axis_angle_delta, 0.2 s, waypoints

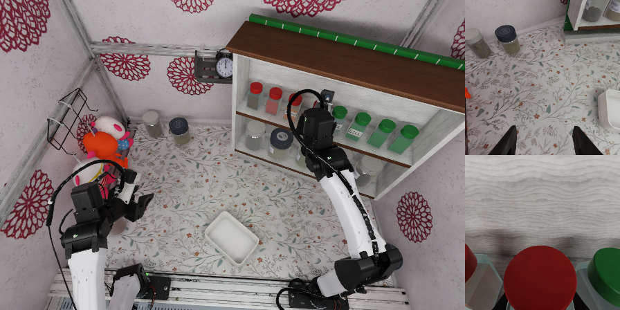R 465 -250 418, 92 -28 -27, -29 -96 0, 42. L 237 285 268, 75 -35 -56, -43 -91 -1, 57. Camera -91 -3 982, 57 2 -82, 5 -100 1

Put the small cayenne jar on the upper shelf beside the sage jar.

right position: 1.2 0.5 -1.0; rotation: 0.30 0.33 0.90 1.7; gripper: 2.9
left position: 0.0 0.0 0.0; rotation: -0.38 0.91 -0.13 0.1; gripper: 5.8
